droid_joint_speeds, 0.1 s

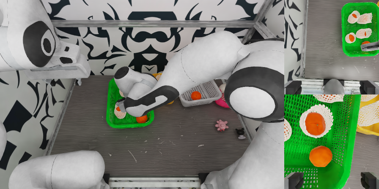R joints 35 17 14 -126 -22 128 96, 359 60 157, 4 -29 -96, 22 -93 29, 78. L joints 9 -52 -1 -148 -1 96 50, 278 337 445, 0 0 -100, 4 -100 0, 78. Camera -103 67 858, 62 -1 -79, -1 -100 1

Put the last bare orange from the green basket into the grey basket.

[0.06, 0.13, -0.01, 0.08, -0.05, -0.01, 0.09, 0.00, 0.00, 0.00, 0.00, 0.00, 0.00, 0.00, 0.00, 0.00]
